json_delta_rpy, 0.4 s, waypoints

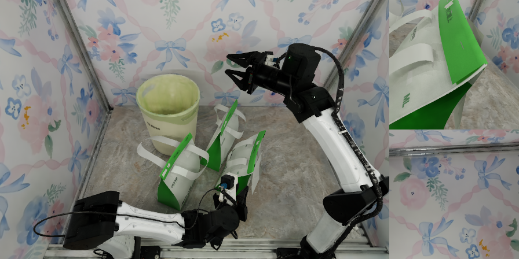R 407 -13 529, 56 83 -3, -5 0 -100, 46. L 164 -64 232, 82 -55 -18, -48 -82 33, 24. Camera -143 84 899, 64 1 -77, 1 -100 0

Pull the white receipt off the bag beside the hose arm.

{"right": {"position": {"x": 0.0, "y": 0.9, "z": -0.9}, "rotation": {"roll": -0.2, "pitch": 0.1, "yaw": -0.4}}, "left": {"position": {"x": -15.9, "y": -4.2, "z": -10.0}, "rotation": {"roll": -1.6, "pitch": 0.7, "yaw": 0.8}}}
